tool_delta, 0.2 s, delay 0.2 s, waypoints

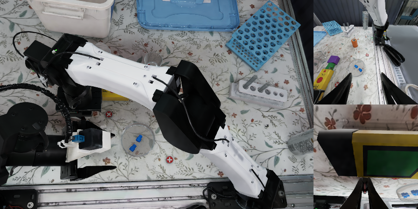R -117 674 212, -2 99 -16, 100 3 5, 12. L -37 554 97, 89 45 7, 8 0 -100, 62. Camera 694, 11 93 35, 99 -11 0

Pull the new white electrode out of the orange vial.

R500502501499499499488 L501500500500500500501
